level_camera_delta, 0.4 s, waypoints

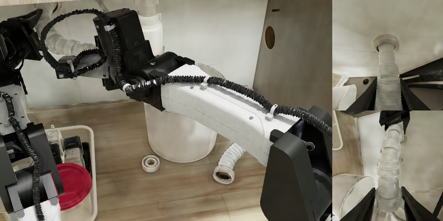R -114 393 637, -32 32 89, -10 -95 30, 52. L -302 406 806, 37 -19 91, -22 -97 -11, 40. Camera 772, 0 65 76, 100 0 0

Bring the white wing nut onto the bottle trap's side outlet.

R498471486505488505462 L495499500498497500460
